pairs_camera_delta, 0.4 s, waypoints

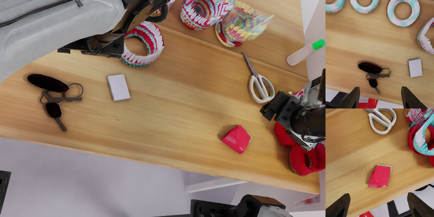R 274 29 770, -22 1 97, 79 59 17, 87. L -152 -123 612, -46 4 89, 89 3 46, 62. Camera 710, 42 -31 -85

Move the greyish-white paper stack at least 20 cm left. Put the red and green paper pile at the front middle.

R: position x=-39 y=+40 z=+65 rotation rx=-7.3 ry=+4.3 rz=+12.6 grip=-1 | L: position x=+73 y=+49 z=+123 rotation rx=+2.6 ry=-2.7 rz=-9.1 grip=-1
